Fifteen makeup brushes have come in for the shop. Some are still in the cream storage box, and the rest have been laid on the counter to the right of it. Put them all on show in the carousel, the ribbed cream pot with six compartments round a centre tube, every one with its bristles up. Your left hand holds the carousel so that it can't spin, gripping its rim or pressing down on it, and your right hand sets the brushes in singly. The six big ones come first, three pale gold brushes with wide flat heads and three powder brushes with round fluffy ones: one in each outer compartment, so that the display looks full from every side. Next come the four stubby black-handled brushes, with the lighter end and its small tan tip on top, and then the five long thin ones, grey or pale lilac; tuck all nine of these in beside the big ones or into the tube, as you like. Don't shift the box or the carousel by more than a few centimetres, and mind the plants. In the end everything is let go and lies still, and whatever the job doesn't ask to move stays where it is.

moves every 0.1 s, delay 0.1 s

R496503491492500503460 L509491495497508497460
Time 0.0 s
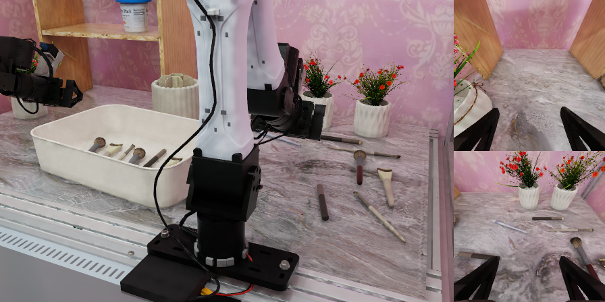C522 R533572460533546583593500463092 L391574525527538589596501470093

R493505482485501507460 L518482490494515495460
R489483474479501509460 L531468489495522492460
R487460471477502511472 L537458492497525490460
R486456469477502511482 L537469492496523491464
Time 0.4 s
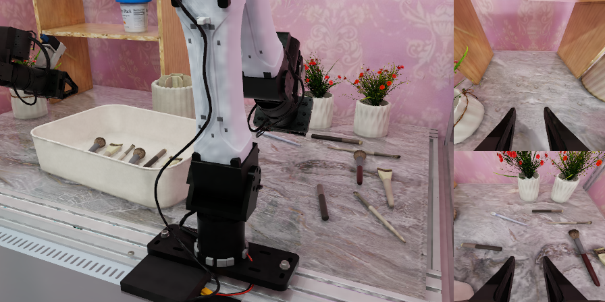C522 R531565456530557577593500463029 L398565523543537582589494456024

R485470463475502511500 L533481491495522493483
R482490458471502512500 L530487490495520494500
R484502462475502511500 L523488492497515495500
R484491465478502509500 L523485494498515495500
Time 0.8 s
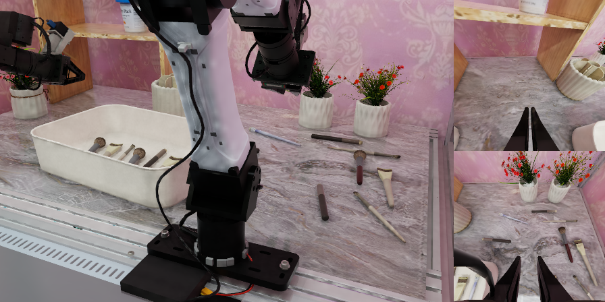C522 R528552450526571565592501462025 L407561521560537571579486440005

R485480465480502508500 L525484495499516494500
R485468466481502507500 L529481495499517494500
R488475472485502506500 L524486496499514495500
R487480469484502506500 L524488495498515495500
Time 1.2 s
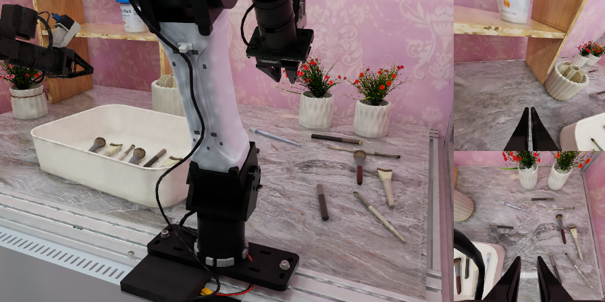C522 R525541444522580555592501461025 L413556521570534563570481431005

R486482467481501507500 L526489494498516495500
R485473467480501507500 L530487493498518494500
R488479473485501506500 L525489493499515495500
R489481476486501505500 L530487492499519494500
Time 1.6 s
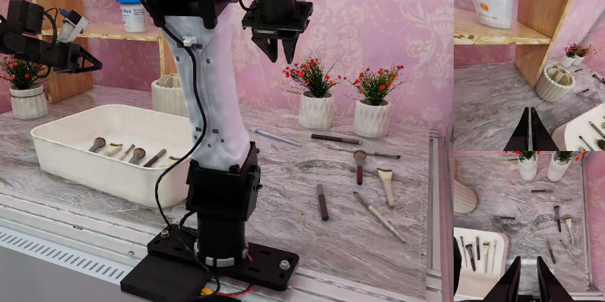C522 R522533439519587546592501460025 L419554521578532553561477424005

R491480479487501505500 L536486491498522493500
R494482487491501503500 L544484491498527492500
R495490489494501502500 L543485489498527492500
R495502487494501502500 L532489488498522494500
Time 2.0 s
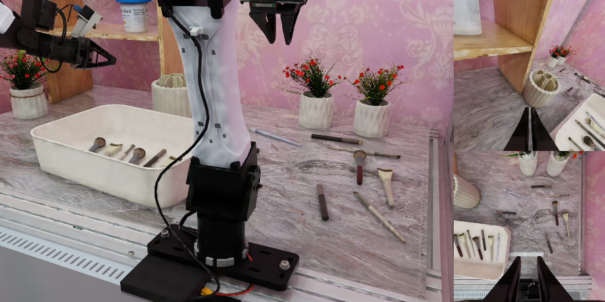C522 R521526436516590539592501460025 L429551520589528537544472415005

R496502490495501501500 L526492488498519494500
R498501493497501501500 L523493489499517495500
R498500495 L523494492499516495500
R499499497 L521494493499515496500
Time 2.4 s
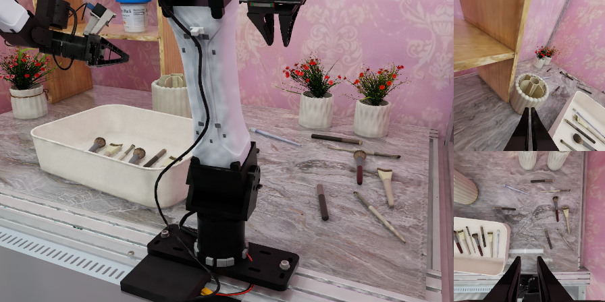C522 R520527434515592536591501459025 L438549519595523519526468409005

R500499498 L516494493500512496500
L513496494500510497500
L512498495500509498500
L513498497500508498500
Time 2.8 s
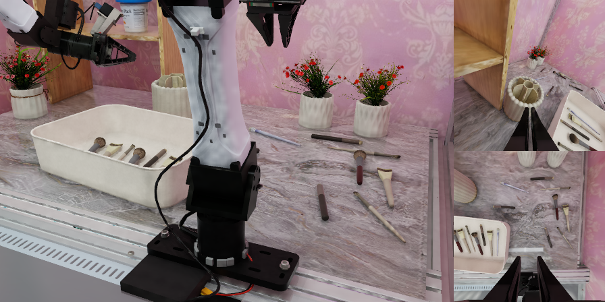C522 R520527433515593535591501459025 L442548518597521511518466408005

L513498498500508498500
L512499497500508498500
L509499497500507498500
L506499496501505498500
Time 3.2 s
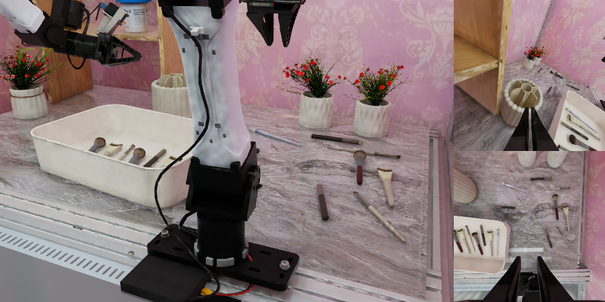C522 R520527433515593535591501459025 L445548518598520506513465407005

L504498496501504499500
L504498497501503499500
L504498497501503499500
L504498497501503499500
L503498498501503499500
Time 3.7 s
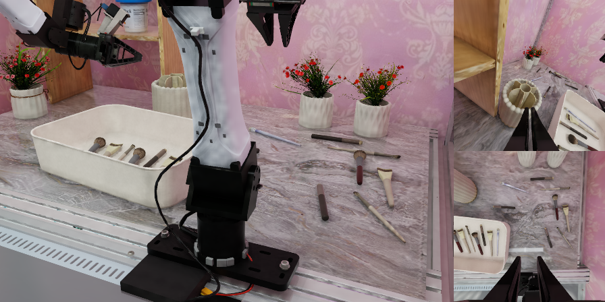C522 R520527433515593535591501459025 L445548518598520505511465407005

L502498499
hold
hold
hold
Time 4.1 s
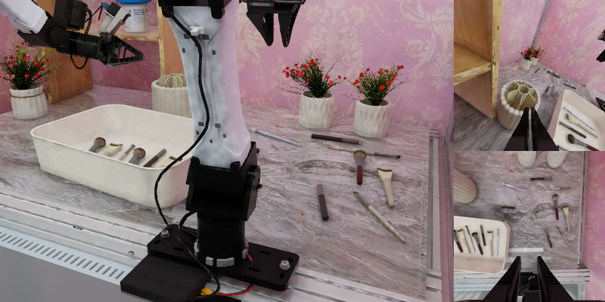C522 R520527433515593535591501459025 L446548517598519503509466406005

hold
R507508502497499499516 L506503502
R515516504495499498516 L512506502501500500500
R524526505491499498509 L517512503
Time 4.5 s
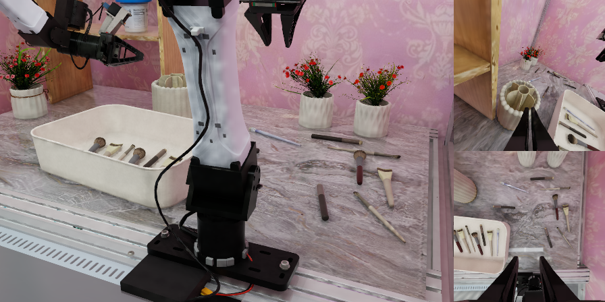C522 R521528434515593534591500459041 L447549517598519501508466406005

R531532504489499498500 L518516503
R533536503487498499500 L515518506502497499500
R533535503487497499500 L512518507502496498500
R533534502488497500500 L508515507502496498500
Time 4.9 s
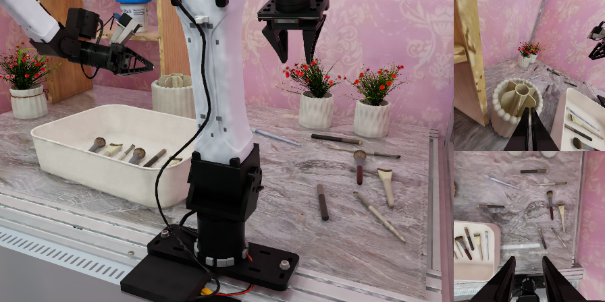C522 R531537436516596522590495457041 L453556516598519499506466406005

R533534501488496501500 L505513506501496498500
R533532501488496501500 L502510505501496499500
R532531502488495502500 L501510504500496499500
R533528503489494502500 L500511503500496500500
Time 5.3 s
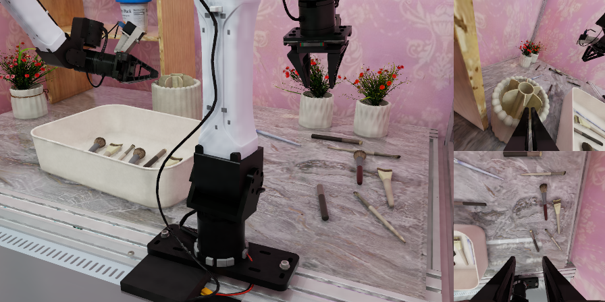C522 R542548437513599509591492458041 L454559517598518500506467406005

R533527503490494503500 L499513502499497500500
R533528501490494504500 L498512502498497501500
R531529501489494505500 L498510501498497501500
R530530500489493505500 L498510501497497501500
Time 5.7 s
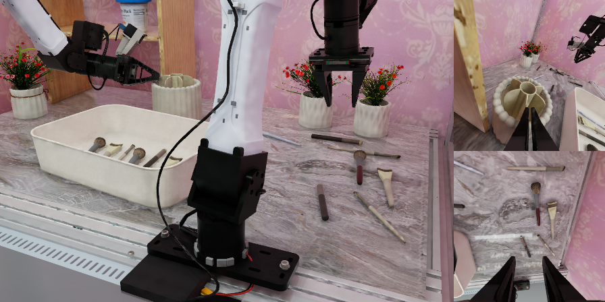C522 R553557439510600500592491462041 L455560518599517500506469405005

R529530499489492506500 L497510500497497502500
R528530497489492507500 L497510500497497502500
R527531496488492509500 L497510500497497502500
R524532494487492510500 L497510500496497502500
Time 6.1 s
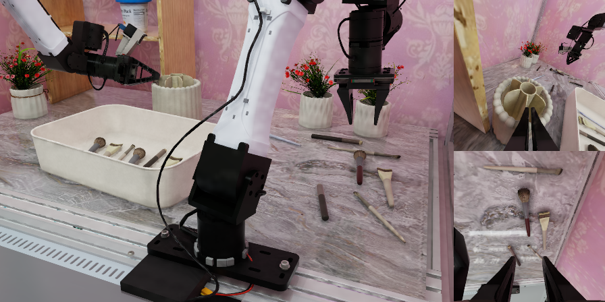C522 R565567442506600493594492467041 L455560518599516500506469405005

R520532492487491511500 L497510500496497502500
R509523489489493510500 L498509500496497502500
R505520488490494509500 L498509499496498502500
R503517489491494509500 L498509499496499503500
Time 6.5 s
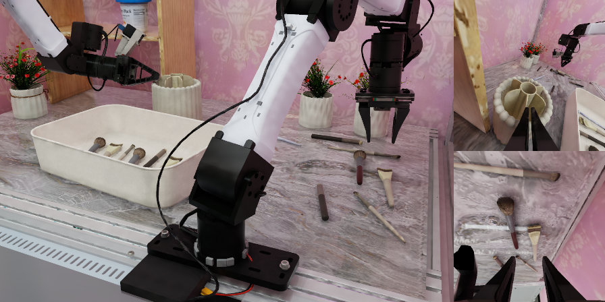C522 R573576443501599485596495472041 L455560518599515502506469405005

R505519491492495508500 L498509499496499503500
R503519490492496508500 L498509499497499503500
R499518488493497508500 L498509499497499503500
R497514489494497507500 L498509499497499503500
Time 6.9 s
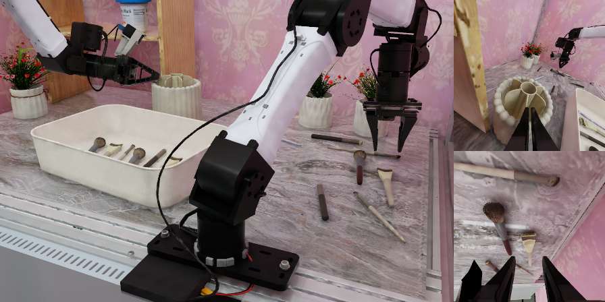C522 R577581444499598483597496475041 L455560518599515502507469405005

R496512489494497506500 L498508499497499502500
R496512490494498506500 L498508499497499502500
R496513490495498506500 L499508499497499502500
R496514489495499506500 L499508499497499503500
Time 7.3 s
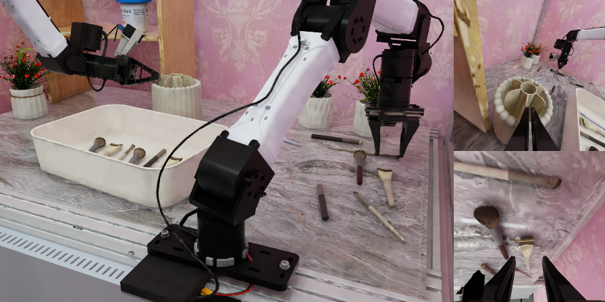C522 R578583444499598482597497476041 L455560518599515502507469405005

R496513489495499506500 L499507499497500502500
R495510490495499506500 L499507499497500502500
R495508491496499505500 L499507499497500502500
R493505491496498505500 L499507499497500502500
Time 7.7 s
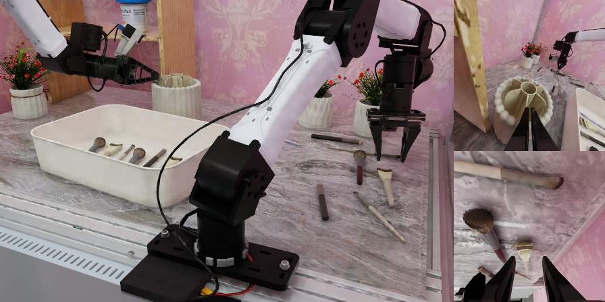C522 R579585443498598481597497476041 L455560518599515502507469405005

R493505490496499505500 L499507499497500502500
R493505490496499505500 L499507499497500502500
R493505490496499505500 L499507499497500502500
R493505491496499505500 L499507499497500502500
R493505492496499504500 L499507499497500502500
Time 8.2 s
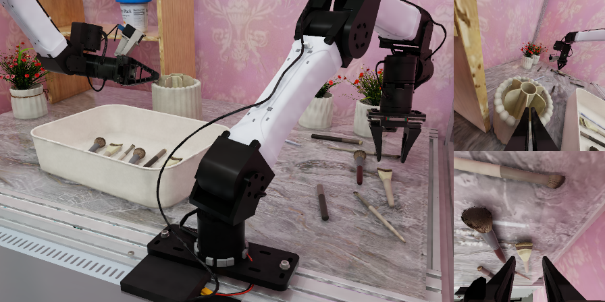C522 R578585442497598480597499477041 L455560518599515502507469405005

R495504494497499503500 L499507499497500502500
R497502497 L499507499497500502500
R498501498 L499507499497500502500
L499507499497500502500
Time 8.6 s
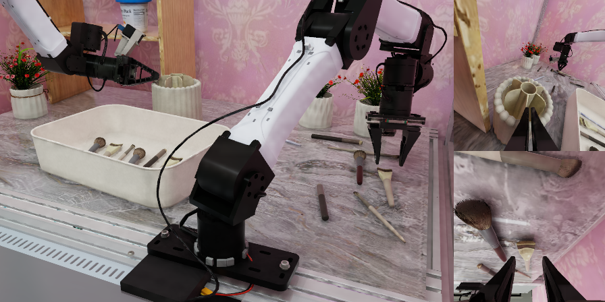C522 R577586441494597477597500478041 L455560518599515502507469405005

L499507499497500502500
L499507499497500502500
L499507499497500502500
L499507499497500502500
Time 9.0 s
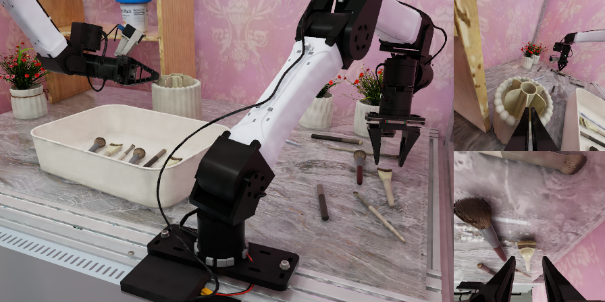C522 R577586441494597477597501478041 L455560518599515502507469405005

L499507499497500502500
R499503499 L499510499496499503500
R498507497501498500500 L498512498495499503500
R499512498 L498514498495499503500
R503511502503498498500 L498515498495499504500
R508505507504499496500 L498515498495499504500
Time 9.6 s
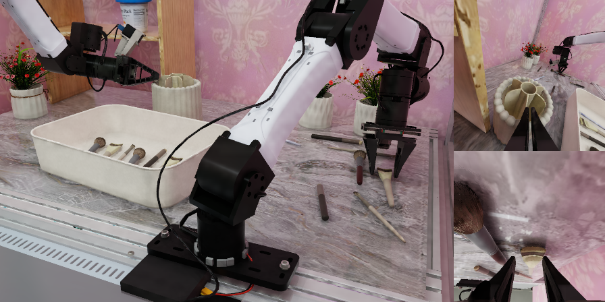C522 R574591438490596473598504479041 L455560518599515502507469405005

R509505508504500496500 L498515498495499504500
R509505508504500496500 L498515498494499504500
R509506508504500496500 L498515498494499504500
R508506508504500496500 L498515498494499504500
R508506508504500496500 L498515498495499504500
R508506508504500496500 L498515498495499504500
R509506507504500496500 L498515498495499504500
R509506508504500496500 L498515498494499504500
R508506508504500496500 L498515498494499504500
R508506508504500496477 L498515498495499504500
R509506507504500496477 L498515498495499504500
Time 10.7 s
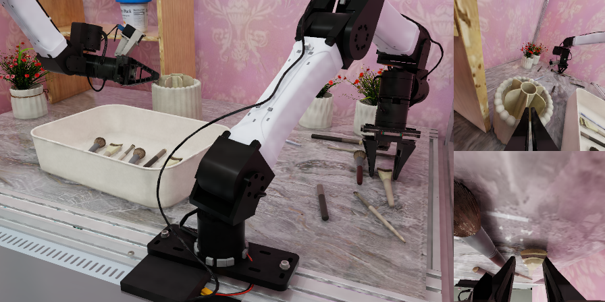C522 R575591438491596473598503479036 L455560518599515502507469405005

R505505508505500497488 L498515498495499504500
R503505508505500498493 L498515498494499504500
R503505508504500499493 L498515498494499504500
R503505508504500499493 L498515498494499504500
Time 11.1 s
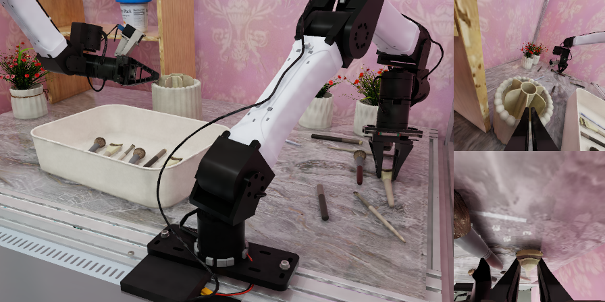C522 R576592438493596473598501479025 L455560518599515502507469405005

R501490507504501498490 L498515498495499504500
R499475506505502498490 L498515498495499504500
R498469506505502498504 L498515498495499504500
R494455510508502495500 L498515498494499504500
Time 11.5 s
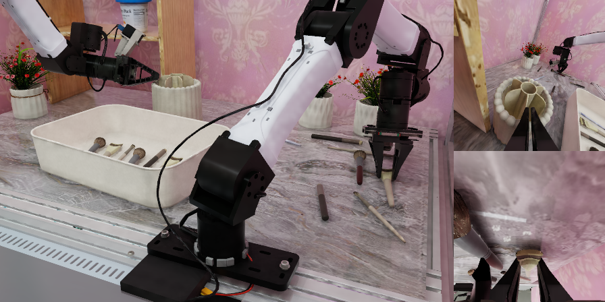C522 R575591438493596473598501479025 L455560518599515502507469405005

R491442513510502493500 L498515498494499504500
R488432516512503490490 L498515498494499504500
R490444513510503492490 L498515498495499504500
R482453515509501493504 L498515498495499504500
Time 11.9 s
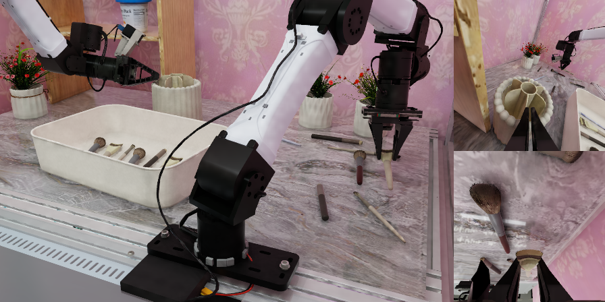C522 R574578441500598482598496478025 L455560518599515502507469405005

R476460515508500495500 L498515498494499504500
R471457518510500494500 L498515498494499504500
R478459518510500493490 L498515498495499504500
R478458519512500493490 L498515498495499504500
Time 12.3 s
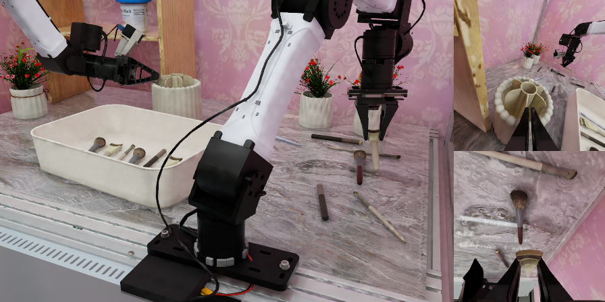C522 R566571444503599485598494481025 L455560518599515502507469405005

R476460521513499493504 L498515498495499504500
R476465520512499494500 L498515498494499504500
R473464524513498493500 L498515498494499504500
R470463526514497493490 L498515498494499504500
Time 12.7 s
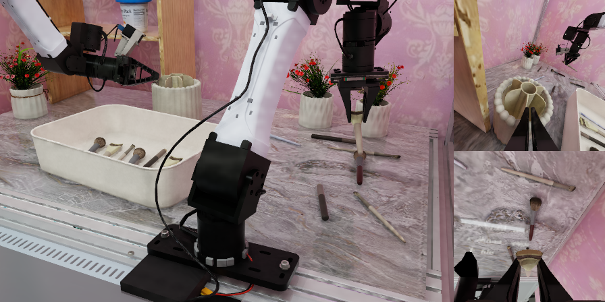C522 R559564449507599492598492484025 L455560518599515502507469405005

R467464527515497493490 L498515498495499504500
R466463528516497494504 L498515498495499504500
R466464529517497494500 L498515498495499504500
R465465529517497495500 L498515498494499504500
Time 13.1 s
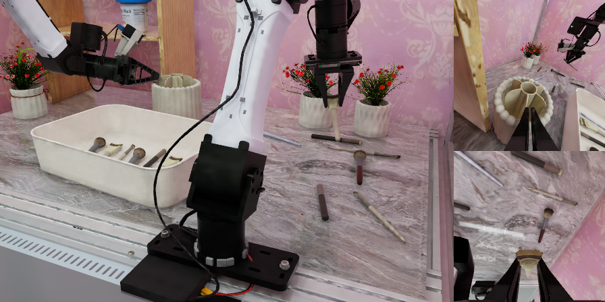C522 R549559455511599500599489490025 L455560518599515502507469405005

R464467528517496496490 L498515498494499504500
R464467529518496497490 L498515498494499504500
R464467529519496497504 L498515498495499504500
R464467530519496498500 L498515498495499504500
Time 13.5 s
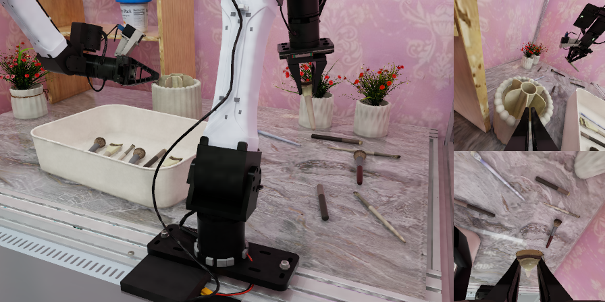C522 R536554462513599511599487498025 L455560518599515502507469405005

R463467531519496499500 L498515498495499504500
R463467531519496499500 L498515498494499504500
R462468530519497500500 L498515498494499504500
R461468530519497501500 L498515498494499504500
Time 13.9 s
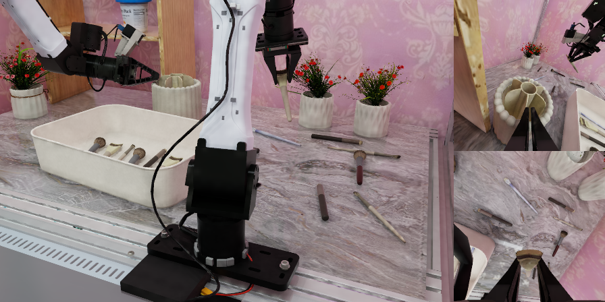C522 R524551470512597522599487504025 L455560518599515502507469405005

R461467530520497502500 L498515498495499504500
R461466531520497503500 L498515498494499504500
R461465531520497503500 L498515498494499504500
R460464531521497504500 L498515498495499504500
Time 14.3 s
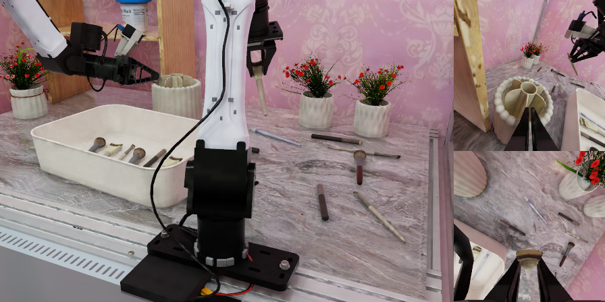C522 R511549476509595531599488509025 L455560518599515502507469405005

R460463532521497504500 L498515498495499504500
R459462533522497505500 L498515498495499504500
R459461533522497506500 L498515498494499504500
R459460534522497507500 L498515498494499504500
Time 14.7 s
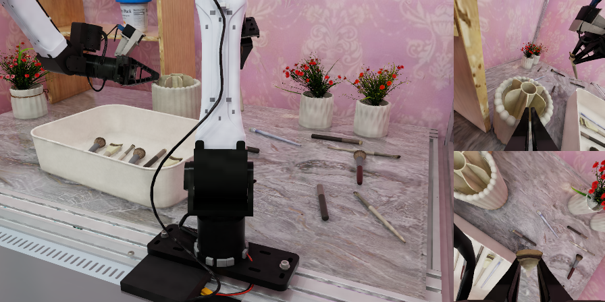C522 R499547483504591541598489514025 L455560518599515502507469405005

R459459535521497507500 L498515498495499504500
R458459536521497508500 L498515498494499504500
R457460538521498509500 L498515498494499504500
R460467535518498509500 L498515498495499504500
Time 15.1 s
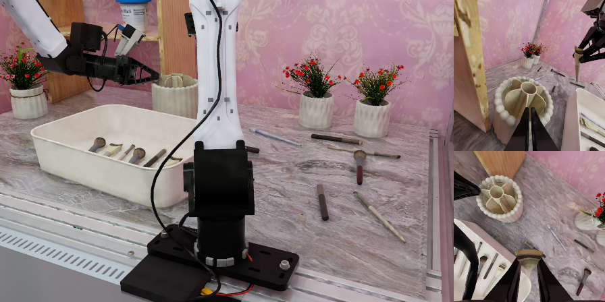C522 R488542489498586550598491518025 L455560518599515502507469405005

R469471530515499508490 L498515498495499504500
R474471527515500507504 L498515498495499504500
R477469524514500507500 L498515498494499504500
R477468523514500507500 L498515498494499504500
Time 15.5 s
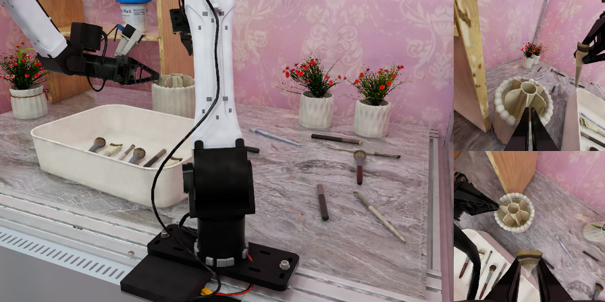C522 R479541495493583556598494520025 L455560518599515502507469405005

R478469522514500506500 L498515498495499504500
R481471520513500506500 L498515498495499504500
R485472517512500505500 L498515498494499504500
R486472517511500505500 L498515498494500504500
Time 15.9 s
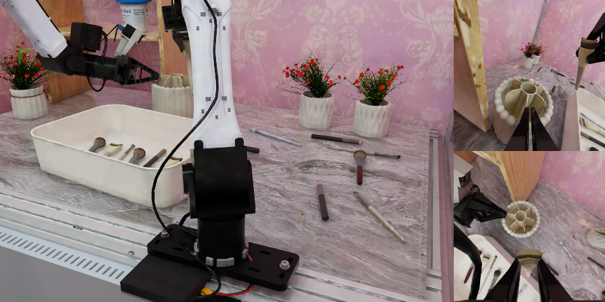C522 R475540497491581559598496521025 L455560518599515502507469405005

R486471517511500505500 L498515498495499504500
R484471517511500506500 L498515498494499504500
R484471516511500506500 L498515498494500504500
R486472515511500505500 L498515498495499504500
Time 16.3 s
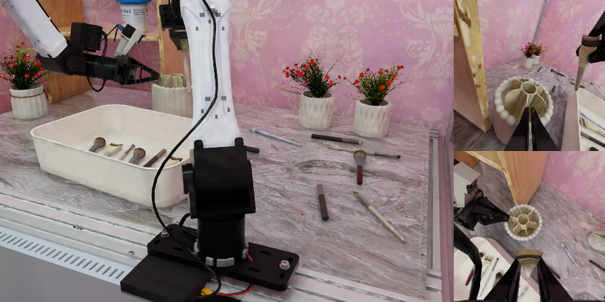C522 R473539498490580559598496522025 L455560518599515502507469405005

R489473514511500505500 L498515498495499504500
R491473513510500505500 L498515498494500504500
R492474512510500504500 L498515498494500504500
R492474512509501504500 L498515498494499504500
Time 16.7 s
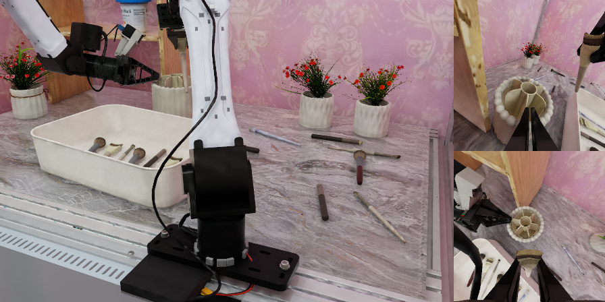C522 R472539499489579560597497522025 L455560518599515502507469405005

R492474512509501504500 L498515498494499504500
R493477510509501504500 L498515498495500504500
R495485507506500503500 L498515498495499504500
R498493502503500502500 L498515498494499504500
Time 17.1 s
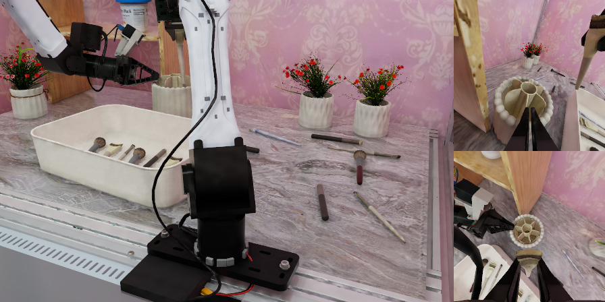C522 R471534502487575565598498522025 L455560518599515502507469405005

R499495499 L498515498494499504500
R500496499 L498515498494500504500
R501497498 L498515498494500504500
R501497498 L498515498495500504500
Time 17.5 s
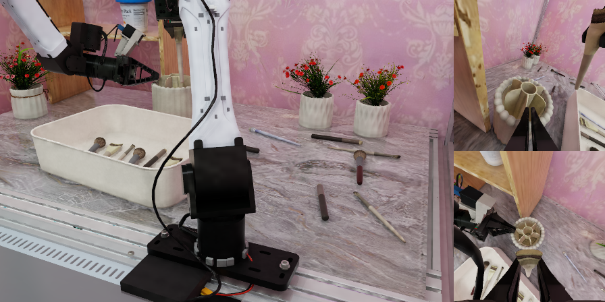C522 R470533503486573567598499521025 L455560518599515502507469405005

R501498498 L498515498495499504500
R501498498 L498515498494499504500
R501498498 L498515498494499504500
R501498498 L498515498494499504500
R501498498500500499490 L498515498495500504500
R501499498500500499504 L498515498494499504500
L498515498494499504500
L498515498494500504500
L498515498494500504500
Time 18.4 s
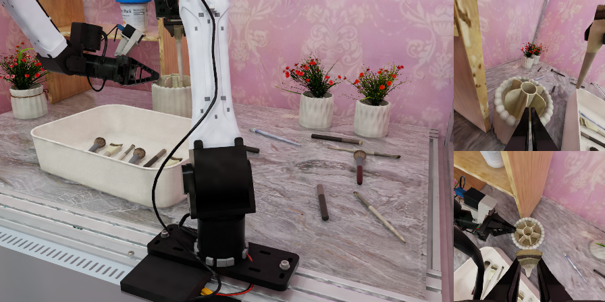C522 R470532502486573567598499522025 L455560518599515503507469405005

L498515498495499504500
R496493511505498503500 L498515498495499504500
R491484523510496506500 L498515498494499504500
R487478535516494509500 L498515498494499504500
R484474543519492510500 L498515498494500504500
R482476549520491510500 L498515498494500504500
R484481553520491509500 L498515498495499504500
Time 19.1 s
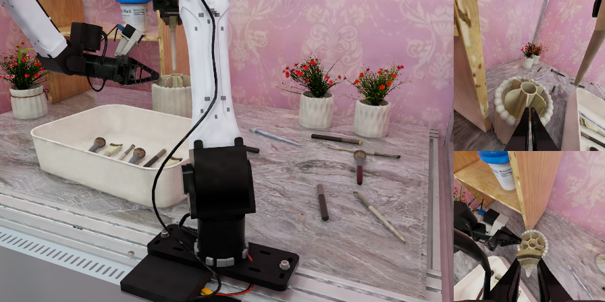C522 R465524510476560576596504528025 L455560518599515503507469405005

R485486552519491508500 L498515498495500504500
R485488550519491507500 L498515498494500504500
R487494543516492505500 L498515498494499504500
R490500536513494504500 L498515498494499504500
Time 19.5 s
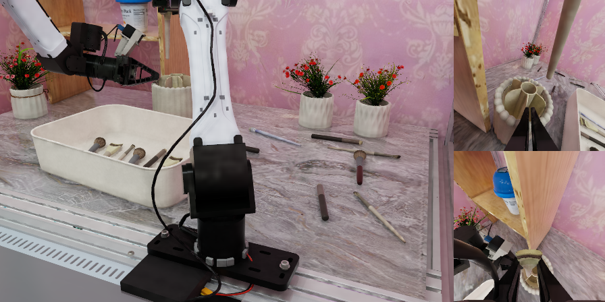C522 R461521523466545583593506535025 L455560518599515503507469405004

R494511524509496502500 L498515498494500504500
R497519516506497501500 L498515498495500504500
R499526511504498500500 L498515498495500504500
R499532507 L498515498494499504500
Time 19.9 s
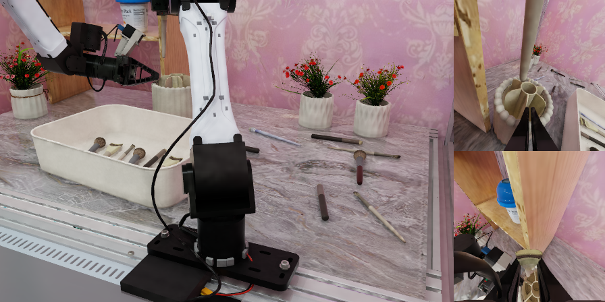C522 R459525527463539584592506538025 L455560518599515503507469405004

R500529506 L498515498494499504500
R499526506504499500500 L498515498494500504500
R498524505505499501500 L498515498495500504500
R498525504505499501500 L498515498495500504500
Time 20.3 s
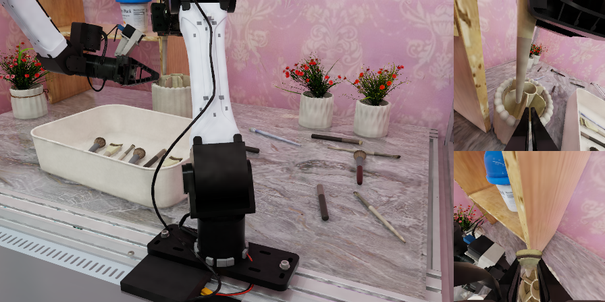C522 R459536527463541583592506538025 L455560518599515503507469405004

R499526504505499501500 L498515498494499504500
R499523504505500501500 L498515498494499504500
R499516505505500501500 L498515498494500504500
R500515505504500500500 L498515498494500504500
